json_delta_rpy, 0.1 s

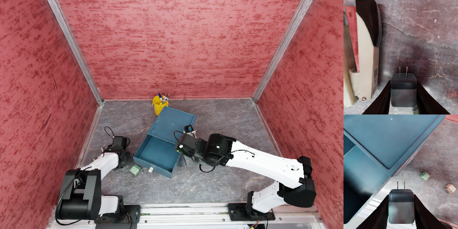R 183 -31 236, 49 13 -86, 31 -95 3, 41. L 249 321 15, 32 14 -94, 38 -93 0, 41. Camera -141 57 880, 65 -1 -76, -2 -100 0

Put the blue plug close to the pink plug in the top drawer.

{"right": {"position": {"x": 2.0, "y": 13.2, "z": 5.2}, "rotation": {"roll": 0.0, "pitch": 0.0, "yaw": 3.2}, "grip": 0.00}, "left": {"grip": 0.00}}
